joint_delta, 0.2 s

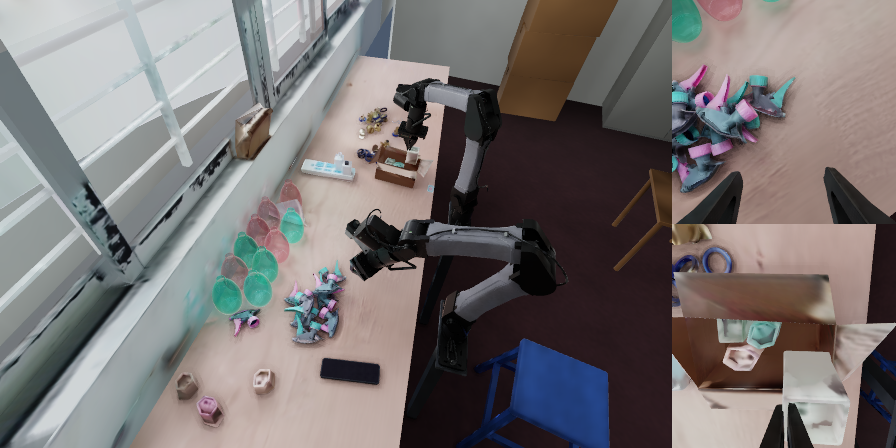R joints -39 93 83 -75 4 57, 234 -429 164, 3 -10 -99, -99 11 -4, 4. L joints -7 67 50 -40 15 21, 289 158 154, 48 -31 -82, -53 -85 0, 62. Camera 195 756 949, 19 -66 -73, -96 -27 0

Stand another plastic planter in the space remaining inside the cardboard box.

R510494452561512483496 L500500500500500500501
